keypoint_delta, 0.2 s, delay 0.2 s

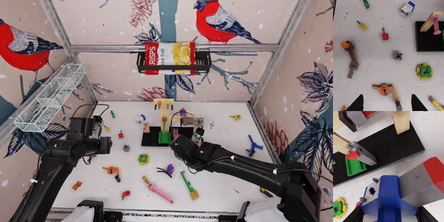R 86 656 382, 0 75 66, 90 29 -33, 64. L -287 589 378, 3 80 60, 100 -1 -3, 60. Camera 802, -1 72 70, 100 2 0

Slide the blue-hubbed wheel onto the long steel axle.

R459505511497433536467455559 L500500500496500500505500500
